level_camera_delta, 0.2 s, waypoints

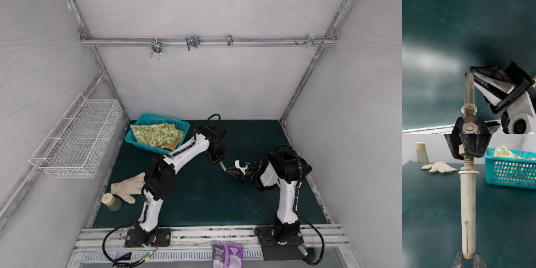R 151 824 433, -99 10 14, 14 -6 99, 10. L 106 734 432, 37 93 0, 84 -34 42, 13. Camera 882, 0 76 65, 100 -1 0

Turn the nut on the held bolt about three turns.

R499501499499501500490 L498500500527564501487
